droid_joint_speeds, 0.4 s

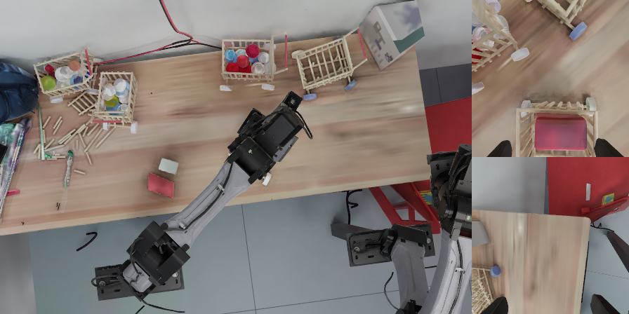R joints -21 53 66 -80 7 66, 164 -389 227, 33 -24 -92, -95 -7 -32, 68. L joints -52 112 98 -51 -7 -8, 312 -46 145, 36 -24 -90, -66 -75 -7, 69. Camera 162 63 1474, 7 -2 -100, -13 -99 1

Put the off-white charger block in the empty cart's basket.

[0.00, 0.00, 0.00, 0.00, 0.00, 0.00, 0.25, 0.26, -0.37, -0.43, 0.07, 0.04, 0.09, 0.34]
